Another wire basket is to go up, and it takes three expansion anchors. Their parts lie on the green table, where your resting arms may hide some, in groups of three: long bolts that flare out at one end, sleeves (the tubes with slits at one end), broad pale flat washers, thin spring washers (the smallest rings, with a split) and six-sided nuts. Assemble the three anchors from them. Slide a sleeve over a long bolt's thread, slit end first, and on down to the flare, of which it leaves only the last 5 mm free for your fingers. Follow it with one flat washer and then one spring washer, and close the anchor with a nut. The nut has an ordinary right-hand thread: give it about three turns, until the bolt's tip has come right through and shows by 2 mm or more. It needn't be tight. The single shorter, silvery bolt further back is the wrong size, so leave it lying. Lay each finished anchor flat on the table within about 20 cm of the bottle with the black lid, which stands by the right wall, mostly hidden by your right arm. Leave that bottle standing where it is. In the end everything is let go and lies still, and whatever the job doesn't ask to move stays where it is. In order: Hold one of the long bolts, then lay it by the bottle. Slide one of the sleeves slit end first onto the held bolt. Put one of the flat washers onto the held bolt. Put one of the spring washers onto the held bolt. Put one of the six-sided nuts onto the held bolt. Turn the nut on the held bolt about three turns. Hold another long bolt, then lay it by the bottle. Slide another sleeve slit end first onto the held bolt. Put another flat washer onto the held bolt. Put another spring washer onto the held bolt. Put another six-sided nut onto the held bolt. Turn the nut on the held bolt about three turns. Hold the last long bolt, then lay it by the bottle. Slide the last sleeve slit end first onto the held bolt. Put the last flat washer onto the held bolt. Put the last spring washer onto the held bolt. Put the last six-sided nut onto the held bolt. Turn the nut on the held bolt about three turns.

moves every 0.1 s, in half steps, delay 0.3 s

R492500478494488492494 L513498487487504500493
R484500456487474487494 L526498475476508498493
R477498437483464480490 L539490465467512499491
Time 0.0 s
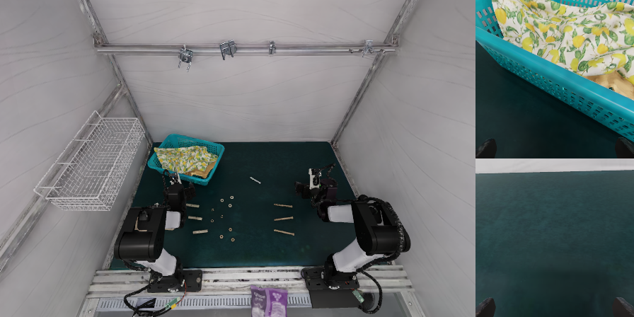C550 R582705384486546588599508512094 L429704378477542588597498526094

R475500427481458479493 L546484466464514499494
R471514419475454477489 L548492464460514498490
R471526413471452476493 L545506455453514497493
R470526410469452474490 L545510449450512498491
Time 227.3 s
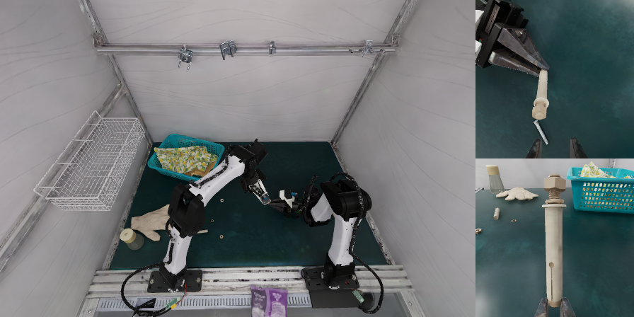C550 R538706357404515522522499598010 L520683356532595500418528450023

R578518466455534470491 L459486484485440503500
R577520460455534470491 L459486484485440503500
R577520460456534471491 L459488484486440504500
R577514463458534473491 L460488485487440503500
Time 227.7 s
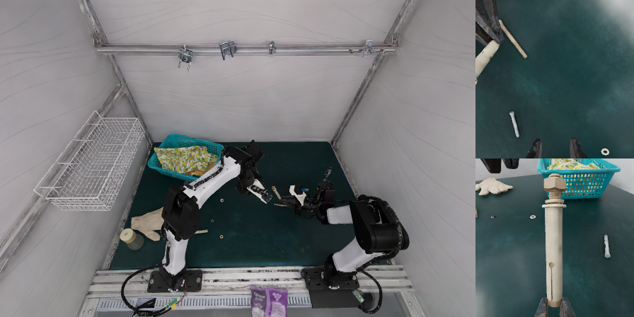C550 R551700356413530538541503591010 L515683353531595499434520427023

R576510467460534472491 L460490485487440503500
R575508469463532472491 L462490487487440503500
R576510467463532472491 L462492489489440501500
R576512467465532473491 L462494489490440502500
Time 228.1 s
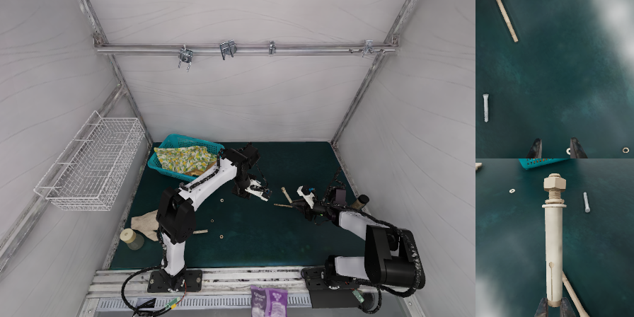C550 R563702352427550547559513580010 L510684350528596498456510411023

R576514467466532472491 L462494489490440502500
R576514467468532473491 L465494492490442502500
R577516470469532472491 L465494492492440501500
R580516473470534470491 L465496492493440502500
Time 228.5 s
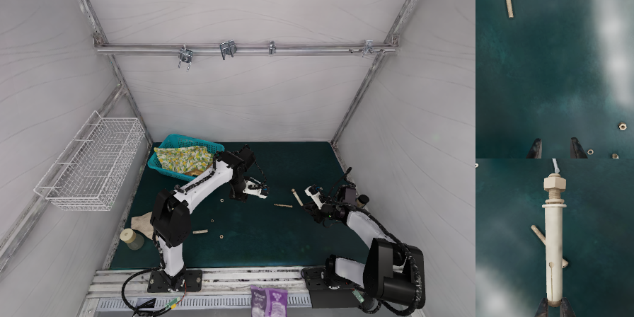C550 R577705348446569548576516562010 L505686347525597497486500401023

R579516474472534471491 L466496490493440502500
R582516477472536471491 L468496492493440502500
R583516478472536471491 L467498493493440502505
R583516478472538471491 L465500492495440503505
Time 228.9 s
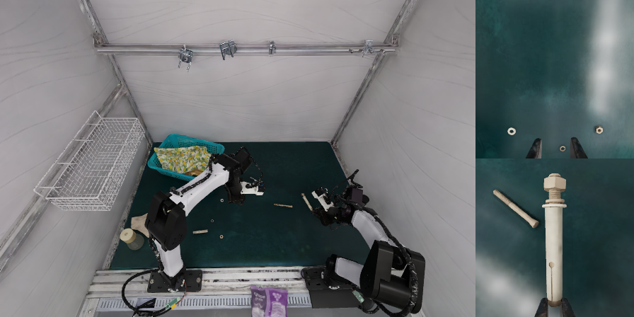C550 R588709344465583544588513546010 L501687345523597497513493401023

R580520478472536474491 L467500493495442503500
R573518477475534477491 L468500494496446502500
R560512484480526481491 L473496498499456502500
R545512490489516485491 L476496498499460502500
